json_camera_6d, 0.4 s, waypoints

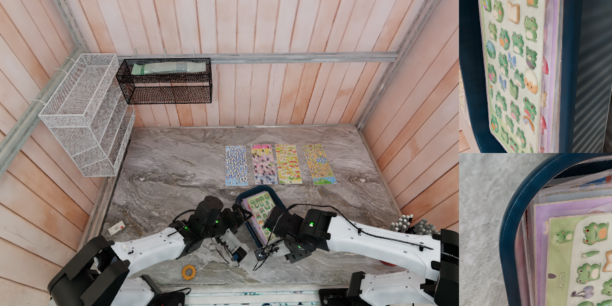R 176 284 766, -4 43 90, -37 -85 39, 34. L 40 232 812, 73 9 68, -52 71 47, 88. Camera 874, -1 -63 -78
{"right": {"position": [0.176, 0.284, 0.766], "rotation": [-0.930, 0.313, -0.194, -0.365, -0.847, 0.386], "gripper": 0.034}, "left": {"position": [0.040, 0.232, 0.812], "rotation": [0.442, 0.697, -0.565, -0.525, 0.712, 0.467], "gripper": 0.088}}

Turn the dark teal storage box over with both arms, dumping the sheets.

{"right": {"position": [0.177, 0.304, 0.793], "rotation": [-0.904, 0.382, -0.190, -0.426, -0.829, 0.362], "gripper": 0.026}, "left": {"position": [0.040, 0.232, 0.812], "rotation": [0.442, 0.696, -0.566, -0.525, 0.712, 0.466], "gripper": 0.089}}
